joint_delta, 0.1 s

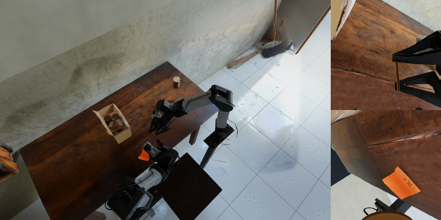R joints 40 97 54 -5 -35 78, 259 29 102, 6 79 -61, -40 -54 -73, 48. L joints -79 71 19 15 -57 -66, 189 73 120, 90 -28 -32, -7 -85 53, 49. Camera -175 300 1147, 41 -35 -84, -65 -76 0

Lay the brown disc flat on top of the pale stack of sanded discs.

R454498540340477384494 L486482501454480466501
